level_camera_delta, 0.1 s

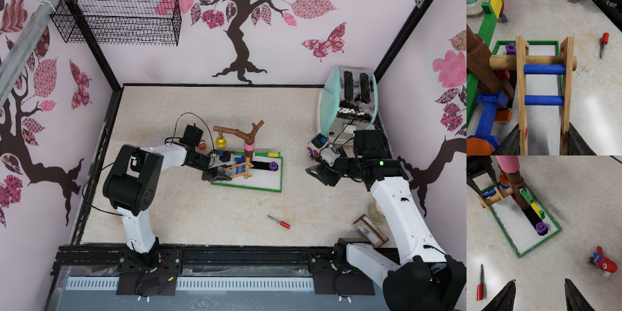R 255 738 378, -51 74 43, 65 1 76, 51. L -11 864 413, 85 53 -10, -12 1 -99, 43. Camera 918, 0 87 49, 100 0 0

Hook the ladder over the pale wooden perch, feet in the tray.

R500500500500500500501 L496506496499500500457
